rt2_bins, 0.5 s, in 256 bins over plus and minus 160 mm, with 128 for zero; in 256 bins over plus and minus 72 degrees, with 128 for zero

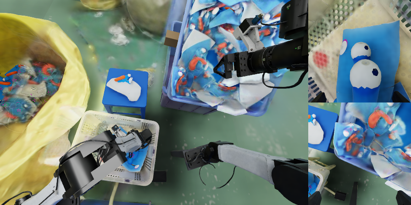R 277 -373 885, 46 1 -89, 1 -100 0, 95. L 164 57 420, 19 37 -91, 48 -85 -24, 81. Camera 92 -23 1194, 34 -20 -92, -25 -96 12

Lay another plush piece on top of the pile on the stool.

0 128 128 128 128 128 128 0 128 128 128 128 128 128 34
